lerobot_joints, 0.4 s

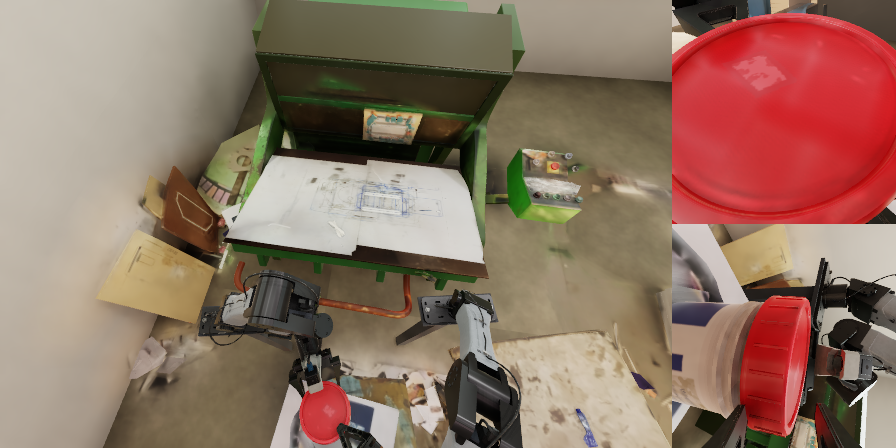R joints 149 138 105 -78 62 30, -264 25 239, 60 67 -44, 37 25 89, 45. L joints -100 124 12 75 59 34, -187 79 161, -91 -26 -31, -26 96 -2, 89. Camera -149 30 1021, 46 -1 -89, -4 -100 -1
{"right_j1.pos": 148.6, "right_j2.pos": 137.7, "right_j3.pos": 104.7, "right_j4.pos": -77.7, "right_j5.pos": 62.3, "right_j6.pos": 29.8, "right_grip.pos": 49, "left_j1.pos": -100.1, "left_j2.pos": 124.1, "left_j3.pos": 11.9, "left_j4.pos": 75.3, "left_j5.pos": 58.8, "left_j6.pos": 34.1, "left_grip.pos": 96}

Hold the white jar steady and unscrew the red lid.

{"right_j1.pos": 148.3, "right_j2.pos": 139.0, "right_j3.pos": 104.2, "right_j4.pos": -77.7, "right_j5.pos": 61.3, "right_j6.pos": 29.7, "right_grip.pos": 50, "left_j1.pos": -100.1, "left_j2.pos": 124.1, "left_j3.pos": 11.9, "left_j4.pos": 75.2, "left_j5.pos": 58.7, "left_j6.pos": 34.1, "left_grip.pos": 95}
